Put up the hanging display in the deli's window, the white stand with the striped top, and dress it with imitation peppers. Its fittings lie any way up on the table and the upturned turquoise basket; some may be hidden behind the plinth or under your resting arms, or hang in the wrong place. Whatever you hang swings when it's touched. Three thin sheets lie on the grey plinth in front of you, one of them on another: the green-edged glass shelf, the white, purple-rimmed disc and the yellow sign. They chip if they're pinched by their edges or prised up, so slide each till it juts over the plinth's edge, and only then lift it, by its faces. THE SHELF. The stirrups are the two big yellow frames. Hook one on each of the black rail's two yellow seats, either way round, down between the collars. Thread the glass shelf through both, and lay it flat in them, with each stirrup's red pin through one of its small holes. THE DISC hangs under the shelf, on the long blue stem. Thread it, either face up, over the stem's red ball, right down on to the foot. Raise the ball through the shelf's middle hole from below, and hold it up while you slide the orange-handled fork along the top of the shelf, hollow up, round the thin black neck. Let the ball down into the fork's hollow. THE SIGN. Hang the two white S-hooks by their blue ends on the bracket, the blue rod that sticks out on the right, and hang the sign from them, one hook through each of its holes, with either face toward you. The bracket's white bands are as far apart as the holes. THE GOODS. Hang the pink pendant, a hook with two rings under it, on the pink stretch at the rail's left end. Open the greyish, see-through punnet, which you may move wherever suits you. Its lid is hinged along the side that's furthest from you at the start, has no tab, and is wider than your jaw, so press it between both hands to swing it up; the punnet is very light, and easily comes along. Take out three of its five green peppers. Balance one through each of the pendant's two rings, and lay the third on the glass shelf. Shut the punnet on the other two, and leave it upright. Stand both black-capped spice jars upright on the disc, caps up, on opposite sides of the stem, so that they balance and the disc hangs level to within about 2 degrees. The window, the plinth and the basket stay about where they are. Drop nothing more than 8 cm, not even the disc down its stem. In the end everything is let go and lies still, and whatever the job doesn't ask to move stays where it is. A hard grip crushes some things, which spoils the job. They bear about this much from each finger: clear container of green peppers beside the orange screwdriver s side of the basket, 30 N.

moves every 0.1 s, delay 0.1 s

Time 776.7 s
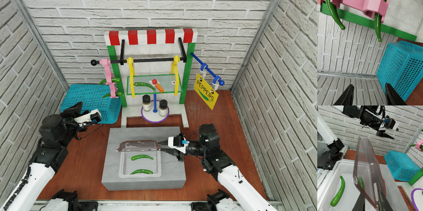C551 R500660324402513512507467594018 L420650367514515598529594482045

R502511486525499497500
R502513487524499497500
R501514488523499498500
R501513491523499498500
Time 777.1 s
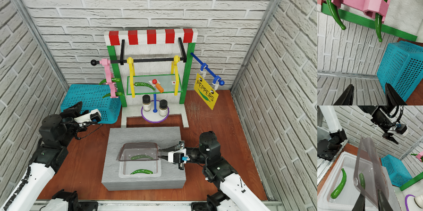C551 R500664318402514512503446584018 L420649367514514598529594482045

R501512493522499498500
R501506496517500499500
R501505497516500500500
R501506498515500500500
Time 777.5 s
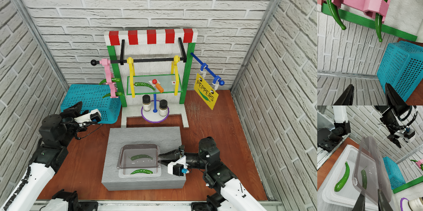C551 R500669316402514512499430572018 L420649367514514598529594482045

R501507497514500500500
R501503499511500500500
R501502499510500500504
R501503499511500500500
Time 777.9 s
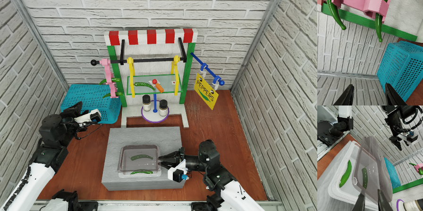C551 R500671315402514513497423564019 L420649367514514598529594482045

R501506498511500500500
R500507497511500500500
R500503499508500501500
R500499500506500501500
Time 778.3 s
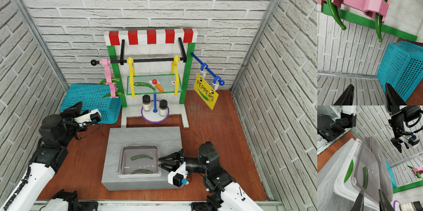C551 R501674314402514513496418557021 L420649367514514598529594482045

R501496501504501501500
R501497501
R501497501
R501498501
